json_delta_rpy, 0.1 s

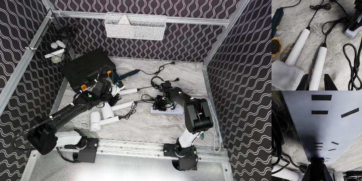R 269 -142 46, -2 45 -90, -100 -1 1, 16. L 269 93 171, 45 -53 -72, -76 -65 1, 26. Camera -163 -30 988, 51 2 -86, 7 -100 1

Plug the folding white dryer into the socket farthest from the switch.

{"right": {"position": {"x": -0.4, "y": 0.5, "z": 0.2}, "rotation": {"roll": 0.1, "pitch": -0.2, "yaw": 0.0}, "grip": 0.32}}
